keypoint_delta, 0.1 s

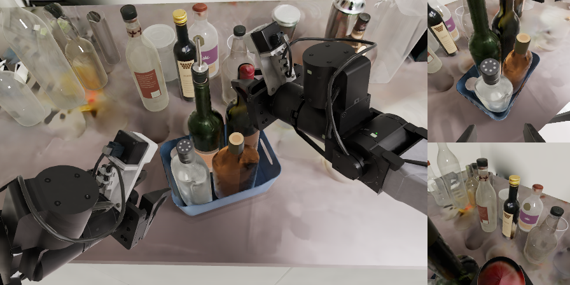R 35 405 368, -60 32 73, 77 0 63, 27. L -111 437 192, 49 58 65, 80 1 -60, 47. Camera 701, -3 85 52, 100 4 0

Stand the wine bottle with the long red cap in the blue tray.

R498501507481492488513492514 L500500500504500497496500503
